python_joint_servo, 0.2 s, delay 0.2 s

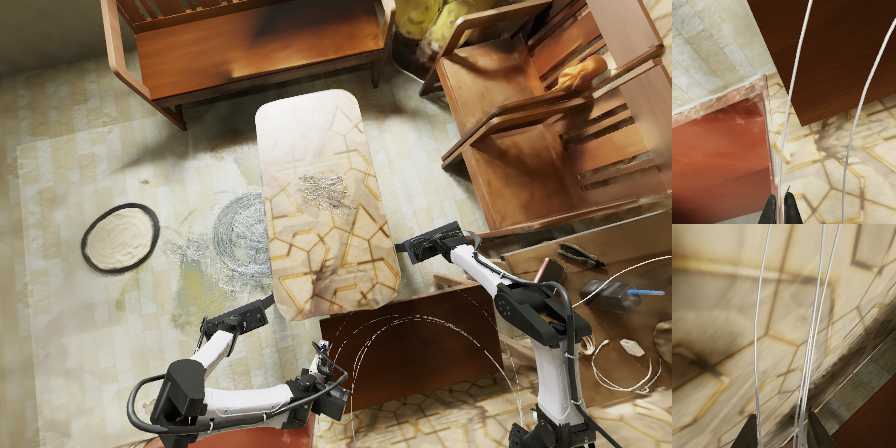R joints 171 121 107 -27 10 49, -580 -282 207, -72 28 -63, 66 56 -51, 27. L joints -129 97 64 -45 21 -100, -259 170 86, -40 5 -91, -47 -87 16, 3. Camera 99 -25 886, 13 -5 -99, -37 -93 0
right.servo_j([2.992, 2.103, 1.864, -0.466, 0.179, 0.849])
right.gripper.move(0.027)
left.servo_j([-2.246, 1.691, 1.117, -0.779, 0.361, -1.751])
left.gripper.move(0.003)

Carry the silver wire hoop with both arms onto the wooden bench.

right.servo_j([2.962, 2.251, 1.828, -0.445, 0.157, 0.859])
right.gripper.move(0.000)
left.servo_j([-2.265, 1.805, 1.014, -0.665, 0.211, -1.720])
left.gripper.move(0.000)
